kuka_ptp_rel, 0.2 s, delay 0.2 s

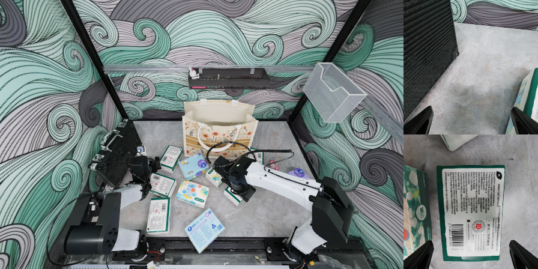R joints 49 99 72 -64 15 93, 229 -110 85, 19 -20 -96, -70 -71 1, 94. L joints 1 85 25 31 -14 -5, 379 344 82, 85 23 -47, 25 -97 -3, 94. Camera -58 59 802, 65 0 -76, 0 -100 0

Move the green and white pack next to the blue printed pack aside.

R: PTP_REL {A1 -0.16, A2 0.35, A3 -0.78, A4 1.12, A5 0.00, A6 -0.18}
R: GRIP(93.8)
